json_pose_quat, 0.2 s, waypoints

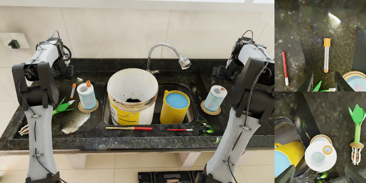R 443 -442 175, 31 -14 -94, -44 -90 -1, 88. L 556 323 98, 29 4 -96, 7 -100 -2, 38. Camera -120 6 702, 70 -6 -71, -4 -100 4
{"right": {"position": [0.443, -0.442, 0.175], "rotation": [0.032, 0.960, -0.221, 0.171], "gripper": 0.088}, "left": {"position": [0.556, 0.323, 0.098], "rotation": [0.014, -0.989, -0.031, -0.145], "gripper": 0.038}}

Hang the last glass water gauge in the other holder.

{"right": {"position": [0.443, -0.441, 0.175], "rotation": [0.031, 0.960, -0.221, 0.167]}, "left": {"position": [0.556, 0.315, 0.070], "rotation": [0.005, -0.991, -0.021, -0.132], "gripper": 0.039}}
